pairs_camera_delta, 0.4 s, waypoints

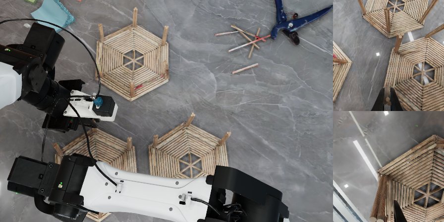R -180 174 815, -20 28 94, 44 -83 34, 14. L -150 22 834, 53 41 74, -24 91 -33, 10. Camera 875, 5 -35 -94

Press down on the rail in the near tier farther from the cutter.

R: position x=+1 y=+5 z=+15 rotation rx=-0.4 ry=+1.8 rz=-0.7 grip=-14 | L: position x=+0 y=+0 z=+1 rotation rx=+0.0 ry=+0.2 rz=+0.2 grip=-3
